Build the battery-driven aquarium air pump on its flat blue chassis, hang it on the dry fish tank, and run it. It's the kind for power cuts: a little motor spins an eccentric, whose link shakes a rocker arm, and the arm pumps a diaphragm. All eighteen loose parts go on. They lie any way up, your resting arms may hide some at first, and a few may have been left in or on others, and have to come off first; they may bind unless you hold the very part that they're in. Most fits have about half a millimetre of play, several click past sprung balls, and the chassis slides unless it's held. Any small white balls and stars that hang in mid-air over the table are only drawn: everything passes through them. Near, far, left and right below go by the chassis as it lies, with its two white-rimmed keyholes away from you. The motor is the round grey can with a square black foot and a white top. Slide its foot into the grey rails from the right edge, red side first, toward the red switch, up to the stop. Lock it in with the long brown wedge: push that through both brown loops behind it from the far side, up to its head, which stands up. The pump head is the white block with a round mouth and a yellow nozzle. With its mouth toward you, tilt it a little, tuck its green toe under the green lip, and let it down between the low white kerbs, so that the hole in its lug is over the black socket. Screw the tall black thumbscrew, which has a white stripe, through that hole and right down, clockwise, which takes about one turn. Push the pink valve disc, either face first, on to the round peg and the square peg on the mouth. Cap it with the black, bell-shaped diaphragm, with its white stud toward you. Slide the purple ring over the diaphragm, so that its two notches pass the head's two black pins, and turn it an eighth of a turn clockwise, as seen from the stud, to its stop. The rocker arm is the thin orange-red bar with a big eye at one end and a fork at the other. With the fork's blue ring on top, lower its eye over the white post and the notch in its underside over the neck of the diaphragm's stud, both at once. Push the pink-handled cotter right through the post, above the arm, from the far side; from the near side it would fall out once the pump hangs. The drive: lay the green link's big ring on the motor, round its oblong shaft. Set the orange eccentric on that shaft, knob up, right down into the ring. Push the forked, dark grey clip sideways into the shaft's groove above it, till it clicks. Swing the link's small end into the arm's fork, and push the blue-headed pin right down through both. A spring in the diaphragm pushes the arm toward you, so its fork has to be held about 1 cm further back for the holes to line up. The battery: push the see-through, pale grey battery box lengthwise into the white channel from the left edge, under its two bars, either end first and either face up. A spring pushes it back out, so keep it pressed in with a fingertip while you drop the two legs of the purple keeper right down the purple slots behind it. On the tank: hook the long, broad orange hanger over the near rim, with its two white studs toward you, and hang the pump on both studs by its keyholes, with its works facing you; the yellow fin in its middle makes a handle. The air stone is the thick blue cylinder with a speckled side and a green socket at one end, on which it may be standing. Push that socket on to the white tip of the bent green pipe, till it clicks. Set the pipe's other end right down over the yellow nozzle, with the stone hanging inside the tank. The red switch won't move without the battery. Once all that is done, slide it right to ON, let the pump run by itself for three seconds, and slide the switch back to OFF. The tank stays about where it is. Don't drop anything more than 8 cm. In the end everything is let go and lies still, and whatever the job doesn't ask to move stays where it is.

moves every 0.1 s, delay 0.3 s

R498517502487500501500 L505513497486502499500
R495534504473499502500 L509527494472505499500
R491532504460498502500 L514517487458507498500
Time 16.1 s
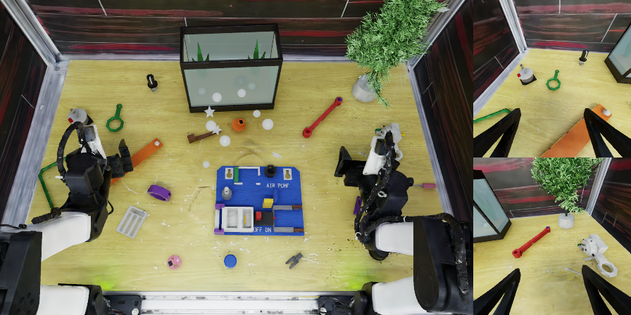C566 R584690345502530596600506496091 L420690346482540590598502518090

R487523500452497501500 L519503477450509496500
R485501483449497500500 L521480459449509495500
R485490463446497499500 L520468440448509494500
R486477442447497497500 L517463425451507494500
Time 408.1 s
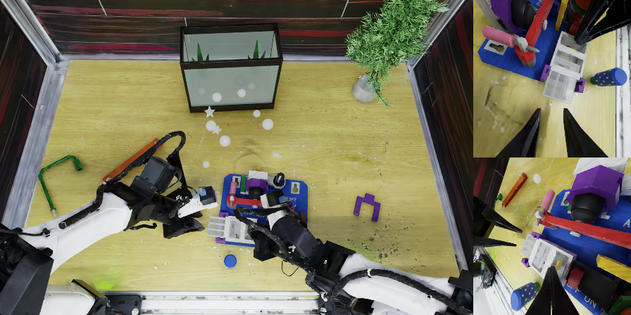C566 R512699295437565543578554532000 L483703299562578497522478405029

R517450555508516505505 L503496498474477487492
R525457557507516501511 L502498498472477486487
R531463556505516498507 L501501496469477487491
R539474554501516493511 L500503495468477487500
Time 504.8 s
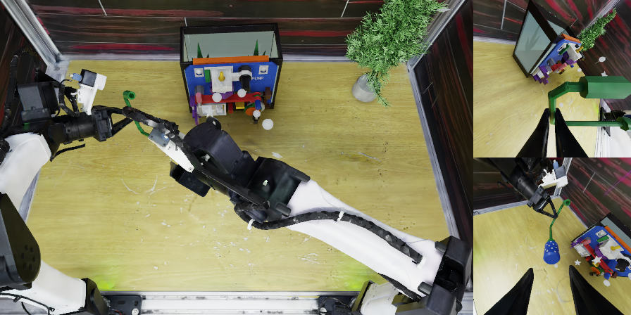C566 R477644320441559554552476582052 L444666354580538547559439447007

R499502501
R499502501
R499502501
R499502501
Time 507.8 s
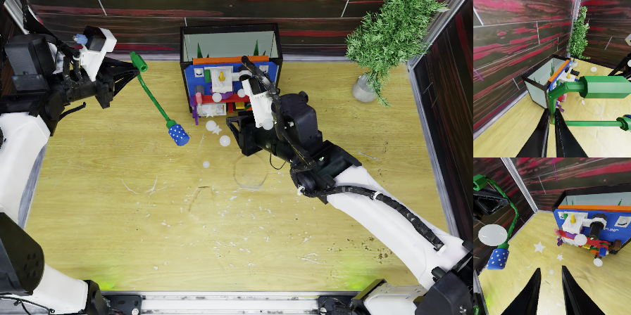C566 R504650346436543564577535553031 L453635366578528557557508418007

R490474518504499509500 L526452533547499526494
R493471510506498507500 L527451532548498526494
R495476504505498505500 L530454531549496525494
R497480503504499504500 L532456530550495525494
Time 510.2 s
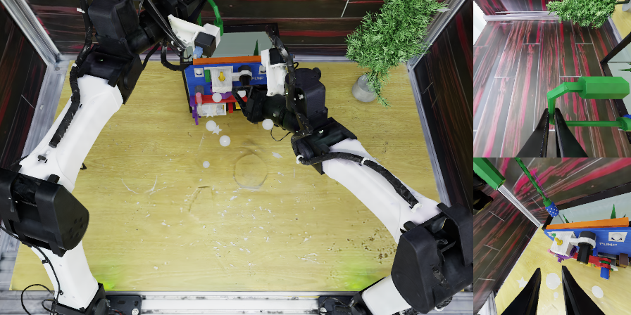C566 R505649361432533566571553546031 L489610388573500568500600501007

L500498499
L500498499
L500498499
L500498499
L500498499
L500498499
hold
L500498499
L500498499
L500498499
L500498499
L499505500
L499512500500498500494
L499521501
L499529501499498499494
L498529500
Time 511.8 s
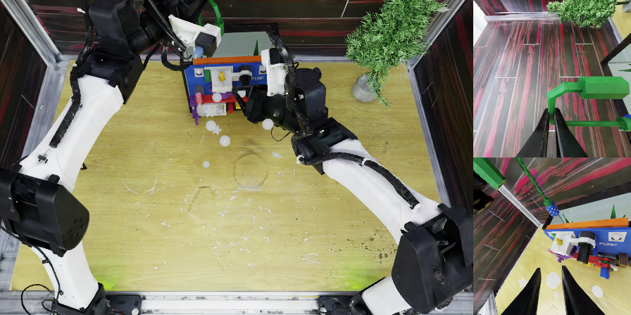C566 R505649360432533566571553546031 L489610388573500568500600501007

L498526499502498499494
L498525498503498498494
L498523498504498498494
L498514498504499498494
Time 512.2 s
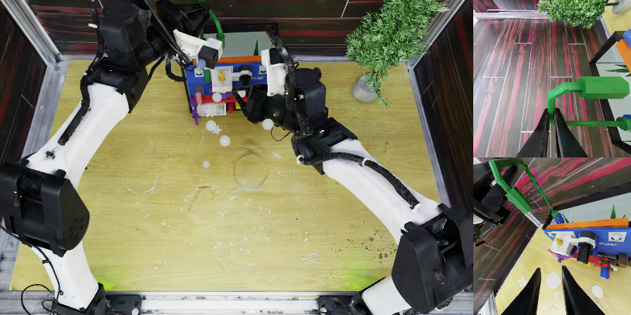C566 R505649360432533566571553546031 L489622389573502569499600498007

L498511499504499498494
L497510500503499499494
L497516501
L497519501
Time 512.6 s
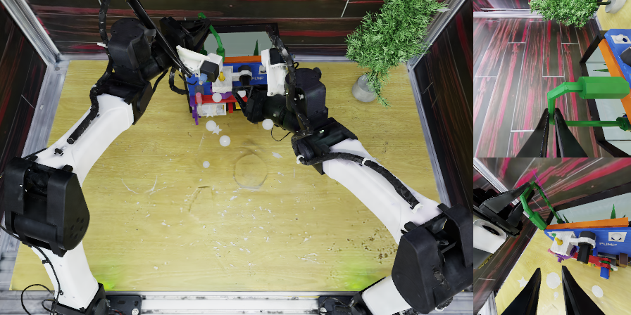C566 R505649360432533566571553546031 L489630388572501569499600499007

L497519502
L497521502
L498522503
L498524503
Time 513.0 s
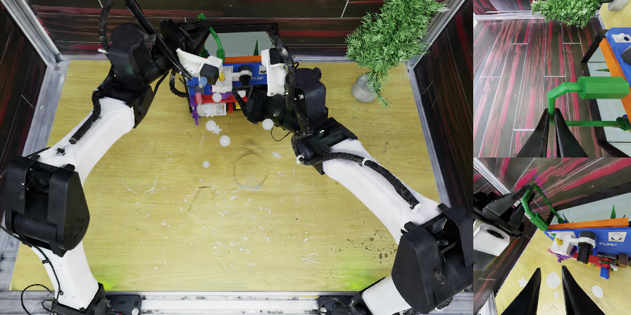C566 R505649360432533566571553546031 L489631388572499569500600502007

L499525503
L498523503
L498520502
L498518502
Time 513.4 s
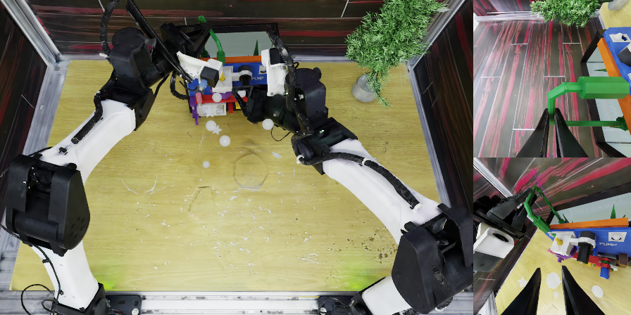C566 R505649360432533566571553546031 L489632388572498569500600503007

L498517502
L498517502
L498517502
L499516502
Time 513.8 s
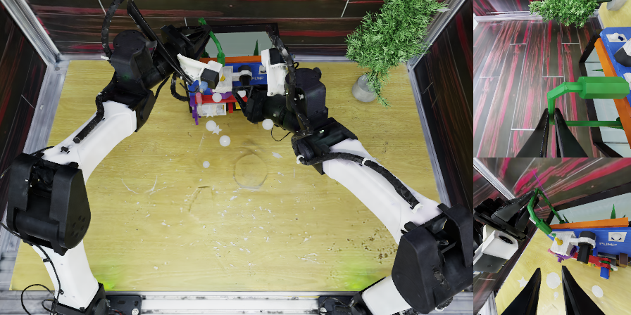C566 R505649360432533566571553546031 L489634388572498569500600503007

L499511502
L499504501
hold
L499497501
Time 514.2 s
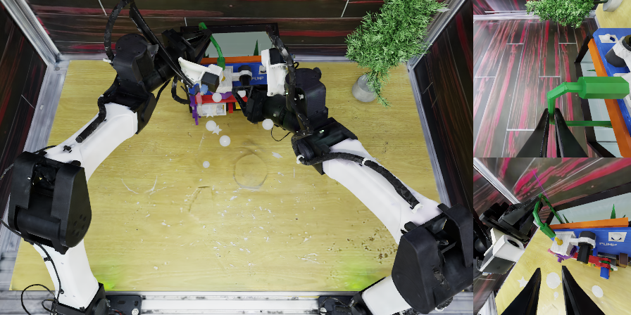C566 R505649360432533566571553546031 L489637388572499569500600501007

L499498500
L499498500
hold
L500501500
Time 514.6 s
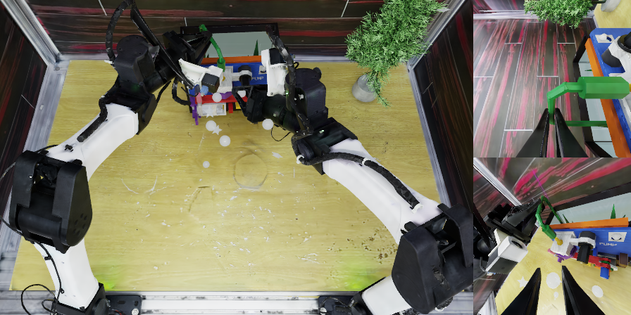C566 R505649360432533566571553546031 L489638388572500569500600500007

L502504499
L501507499501499499494
L501510499
L501511500
L501511501
L502511501
L502512501
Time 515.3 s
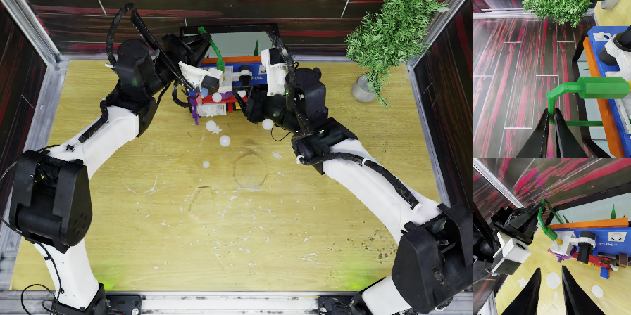C566 R505649360432533566571553546031 L489640388571499570500600501007

L502512500
L502515500
L502517501
L502517501
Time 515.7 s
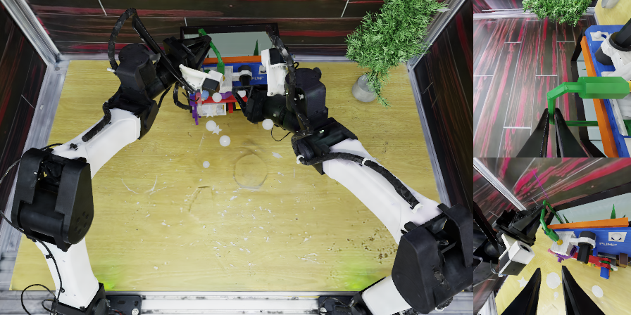C566 R505649360432533566571553546031 L489641388571498570501600503007

L502512501
L502506500
L502503500
L502503500
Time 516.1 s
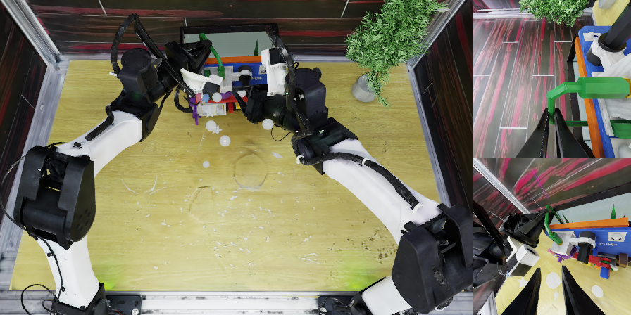C566 R505649360432533566571553546031 L489645388571498570501600502007

L502503500
L501503500
L501503500
L501503500
L500503501
L500503501
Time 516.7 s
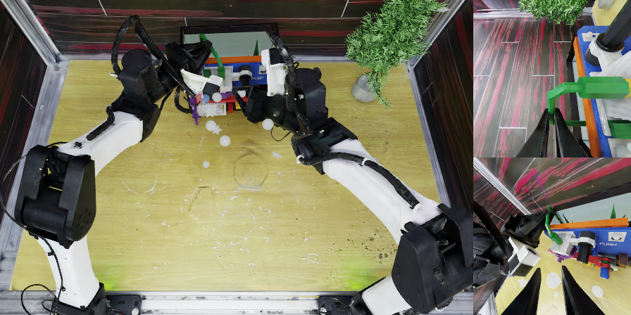C566 R505649360432533566571553546031 L489646388571498570501600502007

L500503500
L500503500
L500503500
L500503500
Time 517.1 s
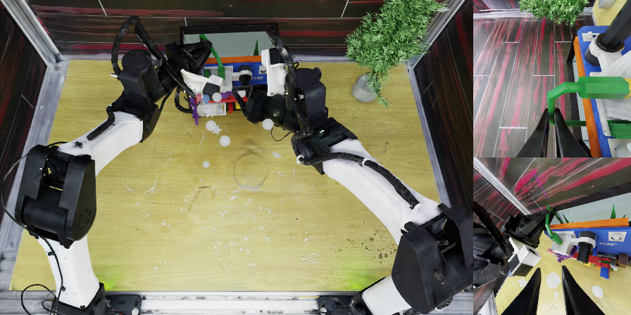C566 R505649360432533566571554546031 L489646388571498570501600502007

L500503500
L500503500
L500503500
L500503500
L500502500
L500502500
L500502500
L500502501
L500502501
L500502501
L500502501
L500505501498499501494
L500507501
L499510501497499502494
L497513502496499502494
L498515502495499503494
L498518502494500503494
L500521501493500504494
L500523501493500504494
L500523501493500504494
L500523501493500504494
L500523501493500504494
L500523501493500504494
L501523501493500504494
L500523501493500504494
L500522501493500504494
L500523501493500504494
L500517501494500503494
L500511500496500502494
L500504500498500501494
L500496500500500500494
L500497500
L500497500
L500497500500500500528
L500497500500500500528
L500497500500500500521
L500494499
L500493499
L500493499
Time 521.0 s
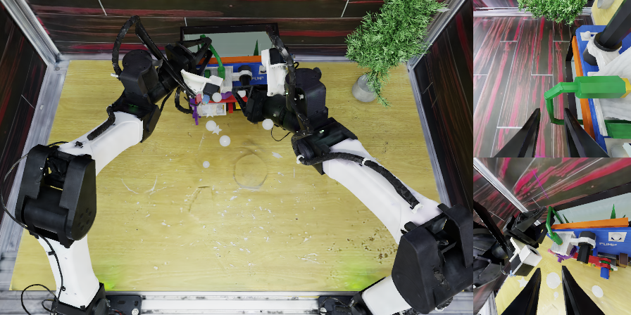C566 R505649360432533566571554546031 L489647388571499571501600501033

L500492499
L500492499
L500492499
L500493499
L500493499
L500493499
L500493499
L500493499
L500493499
L500493499
L500494499
L500495499
L500495499
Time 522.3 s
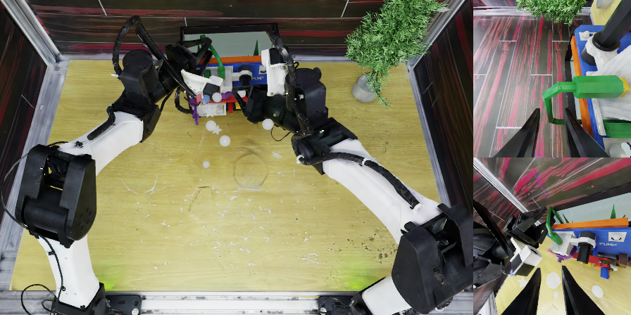C566 R505649360432533566571554546031 L489647388571499571501600500034

L500495499
L500495499
L500496499
L500498500
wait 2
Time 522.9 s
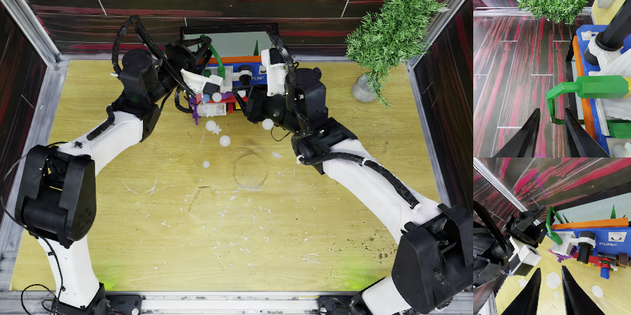C566 R505649360432533566571554546031 L489646388571499571501600501034

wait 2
R507507500500499498500 L494501493
R513514500500499496500 L488500485501501500500
R527527499499499494506 L480502478
R536540496498498491506 L474505476
R542545492498498490507 L477512470498499501500
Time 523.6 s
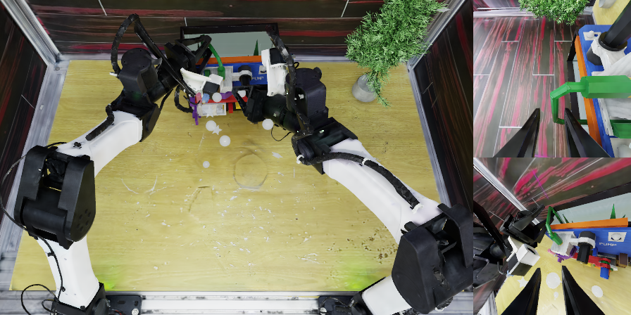C566 R505649361432533566571554546031 L489645388571498571501600502034

R541544490498497490500 L482519464496499501500
R535537487499497492500 L489530454493496501500
R530531487499497494500 L492537451492493502500
R522523488500497495500 L492548453492488502500
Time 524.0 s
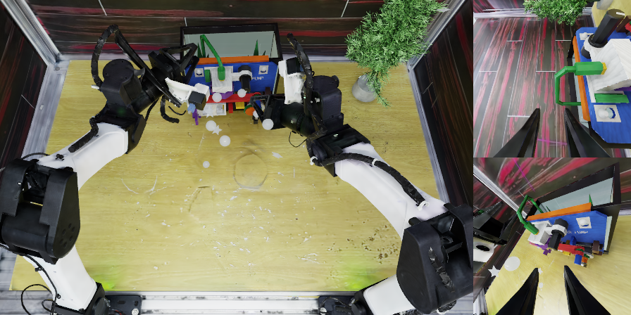C566 R518661361437542565576550541038 L481645380570498571501600502034

R517518490500497496500 L494553458492484502500
R509511492501497497500 L493560468493478503495
R504507494502497498500 L490562475494474503495
R501504495502497499500 L500561492497471503495
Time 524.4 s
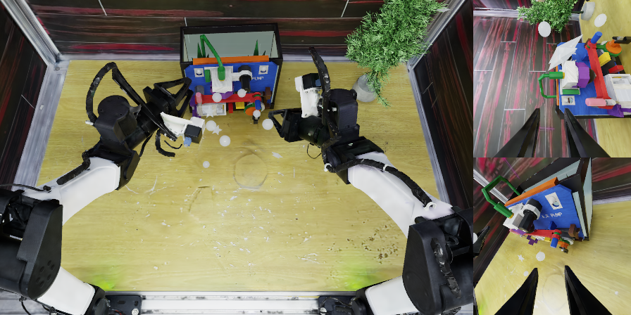C566 R529670358440548564579548539039 L478655363566505575499600494034

R500504495 L508563506499470504500
R501504496 L522563523500474503500
R501504495 L528554532502479501500
R501503497 L528531539507484497500
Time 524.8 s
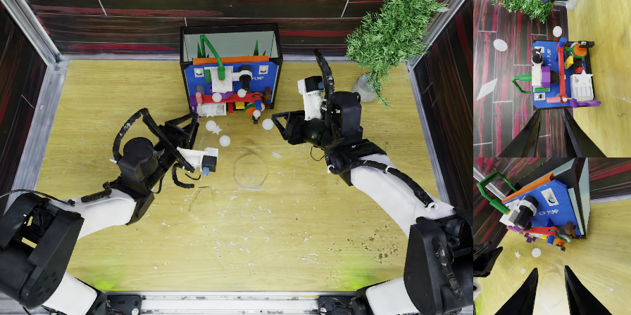C566 R530671357440548563579547540039 L480670353553512584497599488029

R500501498 L526521537508488495500
L517517528505492496500
L512519520503495497500
L504518509500497499500
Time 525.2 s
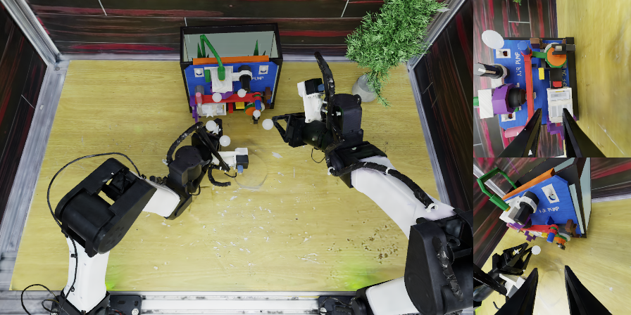C566 R530672356439548563579546541039 L495690363536513592495599488028

L500519502
L498519498498498501500
L498519497498498501500
L498519497497499501500
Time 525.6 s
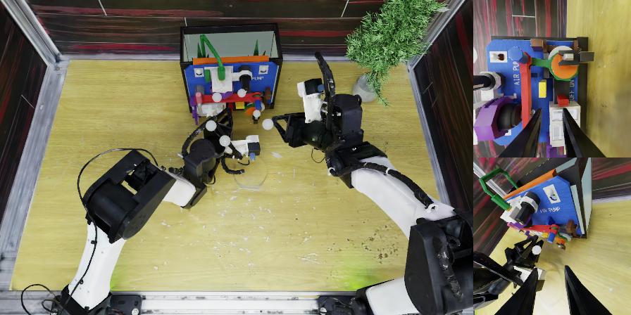C566 R530672356438548563578546542039 L500690370533506594500600493028

L499520497497499501500
L499518497497499501500
L499512498
L499505498
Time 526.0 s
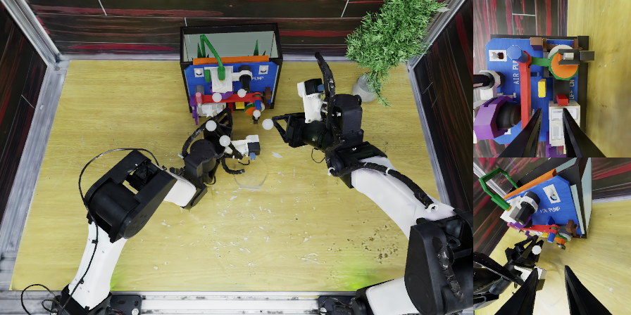C566 R530672356438548563578546542039 L499691370532506595500600493028

hold
hold
hold
hold
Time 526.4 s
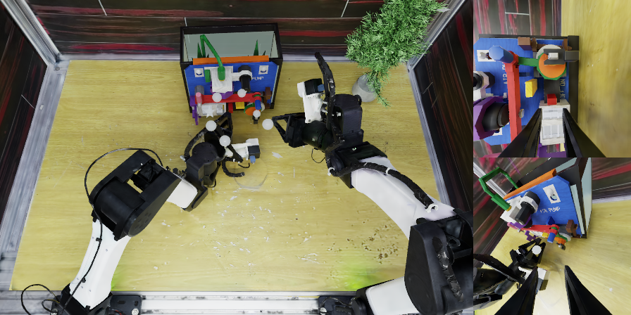C566 R530672356438548563578546542039 L499694370531508595499600491028

L499502499
L494499489498501501500
L489496478497501502500
L483481467494499488522
L482456465494496472522
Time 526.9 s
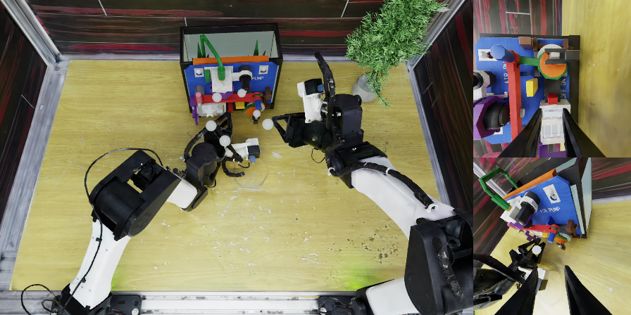C566 R530672356438548563578546542039 L499695369531509595499600491028

L487444476496493458521
L490448487495491451510
L492463497494491449513
L492472500493491449508
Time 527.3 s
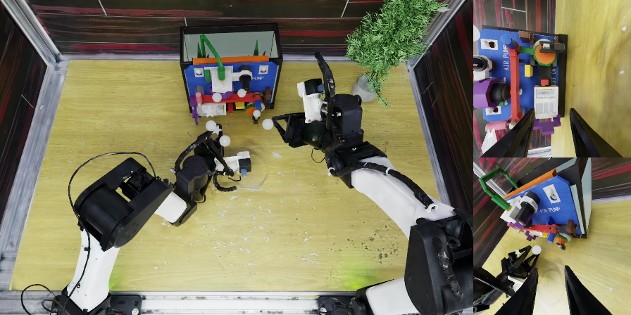C566 R530672356438548563578546542039 L493694358531515594509598482051

L494473504494491449500
L496469505496492448500
L498465509498492448500
L500462512499493447500
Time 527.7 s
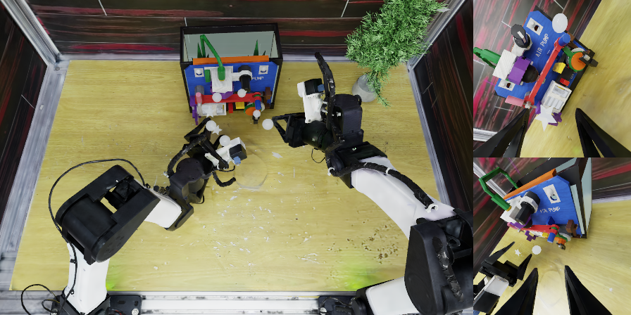C566 R530672356438548563578546542039 L491685357526508596554582479065

L502462514501494451500
L503467514501495455500
L504472514502496463500
L506478514502497468500
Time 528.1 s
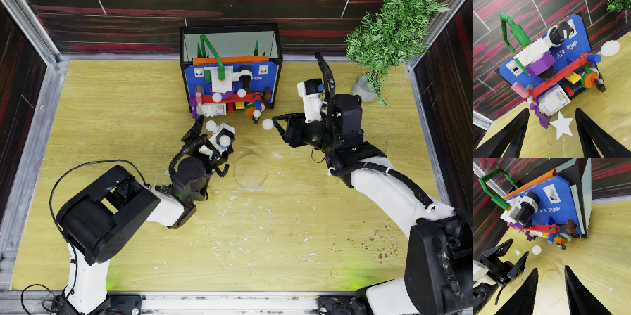C566 R530672356438548563578546542039 L490682358521503598583552481065

L507485517502498476500
L508492519502498483500
L506495514501499490500
L502496509501499495500
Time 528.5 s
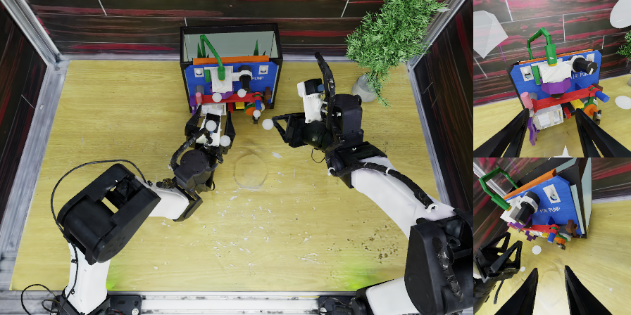C566 R530672356438548563578546542039 L491673363515494599598512486065

L500496504
L500496504
L501496504
L501496504
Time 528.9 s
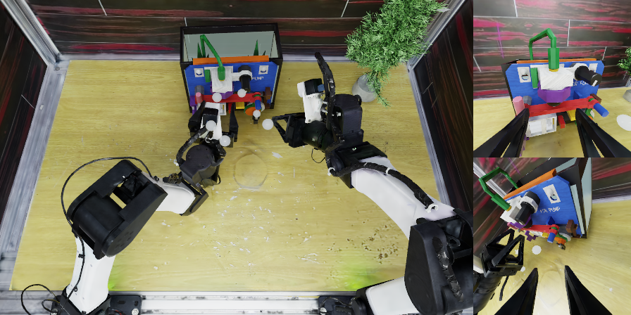C566 R530672356438548563578546542039 L493672366513491599599501487066

L501497503
L501500502
L501502501
L500502501
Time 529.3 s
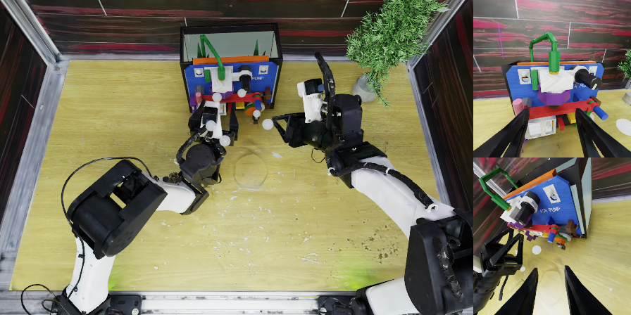C566 R530672356438548563578546542039 L493671366513490599599499487066

L500502500
hold
hold
hold
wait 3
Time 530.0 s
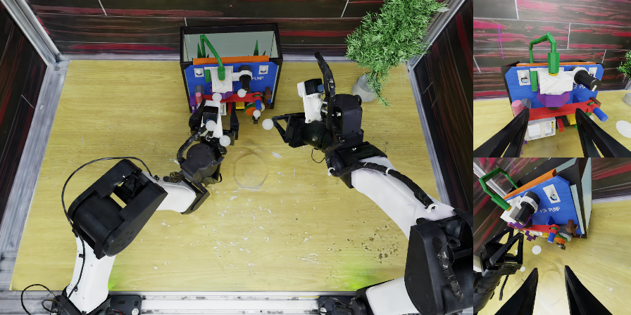C566 R530672356438548563578546542039 L494671367513490599599499487066

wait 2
L501499505
L502498510
L503497515
L502499517
L501502512
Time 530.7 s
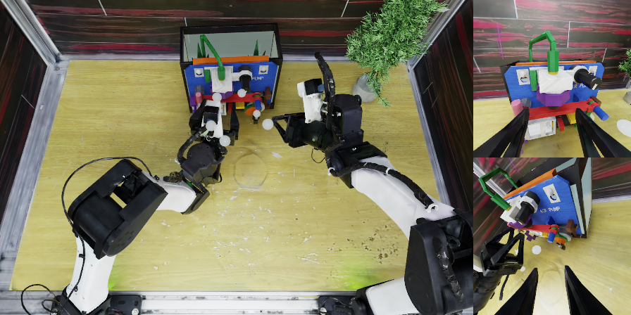C566 R530672356439548563578546542039 L494671367513490599599500487066

L502503510
L503502509
L503501508
L502500509
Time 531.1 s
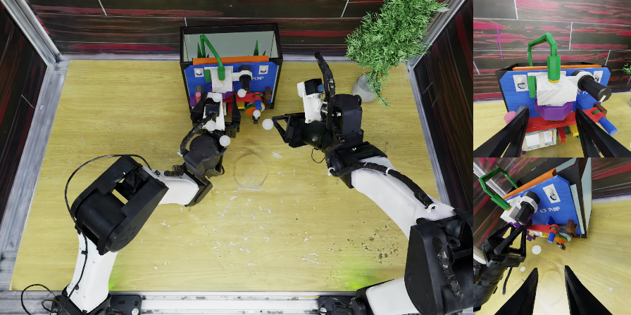C566 R530672356439548563578546542039 L494670371511490599599500489066

L502501509
L502501508
L502501508
L502501509
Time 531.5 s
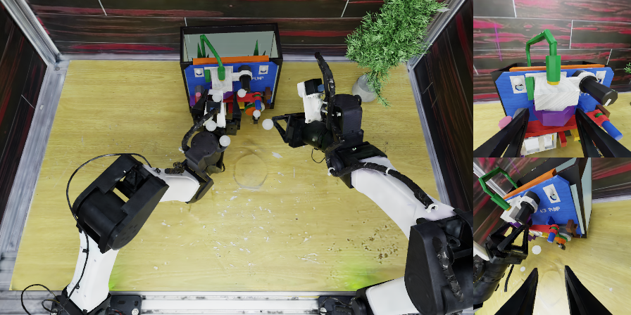C566 R530672356439548563578546542039 L495670373511490599599500489066

L503500507
L502500505
L502501502
L502501502
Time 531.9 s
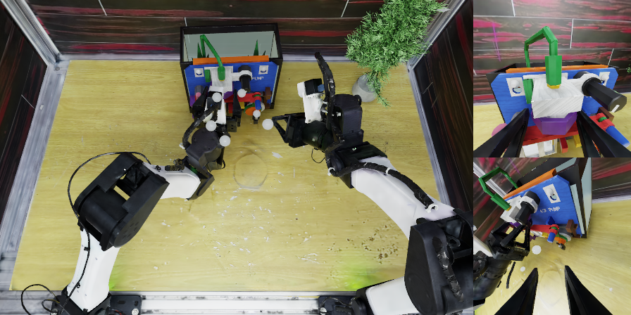C566 R530672356439548563578546542039 L495670376511491599599501489066

L502500502
L502500502
L501500502
hold
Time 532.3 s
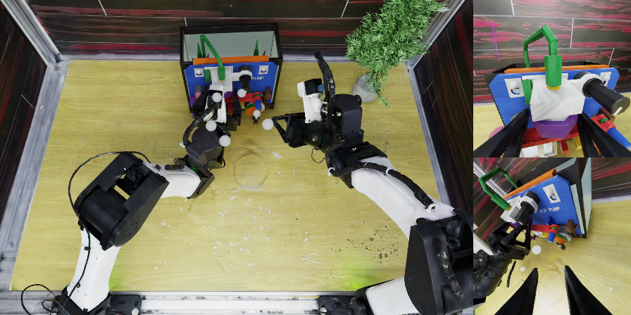C566 R530672356439548563578546542039 L495670376511491599599501489066

hold
hold
hold
hold
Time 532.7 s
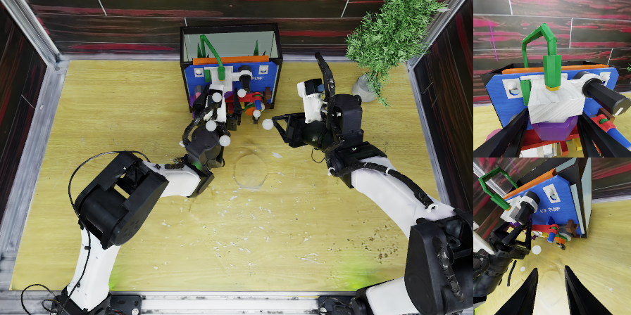C566 R530672356439548563578546542039 L495670377512491599599501488066

L500500500500499500488
L500500500500499501488
L500500499500499501493
hold
